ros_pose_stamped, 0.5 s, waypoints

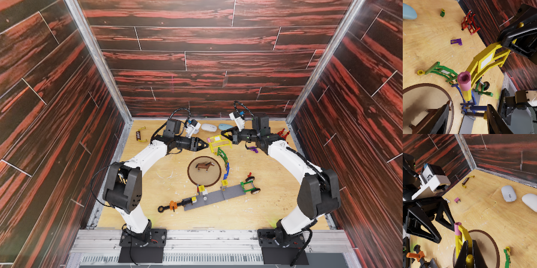R 404 -59 265, 39 84 -37, 74 -52 -42, 7. L 367 40 216, 15 -89 -43, -58 -43 69, 43. Camera -114 51 911, 62 0 -78, 0 -100 0
right_pose: {position: {x: 0.4036, y: -0.0590, z: 0.2652}, orientation: {x: -0.782, y: -0.273, z: -0.388, w: 0.405}}
right_gripper: {position: 0.0071}
left_pose: {position: {x: 0.3669, y: 0.0401, z: 0.2158}, orientation: {x: 0.816, y: -0.221, z: 0.225, w: 0.485}}
left_gripper: {position: 0.0435}

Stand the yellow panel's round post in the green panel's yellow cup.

right_pose: {position: {x: 0.4041, y: -0.0588, z: 0.2661}, orientation: {x: -0.781, y: -0.272, z: -0.388, w: 0.406}}
right_gripper: {position: 0.0000}
left_pose: {position: {x: 0.3736, y: 0.0220, z: 0.2053}, orientation: {x: 0.817, y: -0.216, z: 0.222, w: 0.486}}
left_gripper: {position: 0.0427}
